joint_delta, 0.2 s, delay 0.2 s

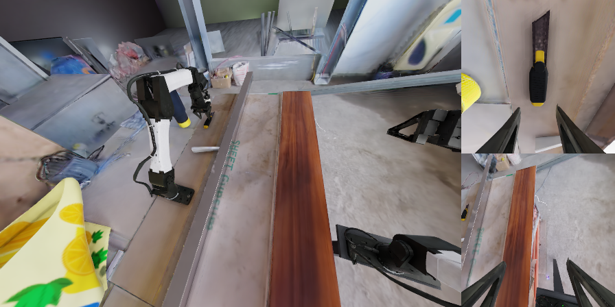R joints 13 55 70 -66 -4 15, 233 -318 269, 62 22 -75, 7 -97 -22, 91. L joints 2 132 116 -74 1 -2, 449 401 55, 0 0 -100, 7 -100 0, 50. Camera -82 3 551, 51 27 -82, 29 -95 -13

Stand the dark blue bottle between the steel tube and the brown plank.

R500500500500500500501 L500484525486499500501
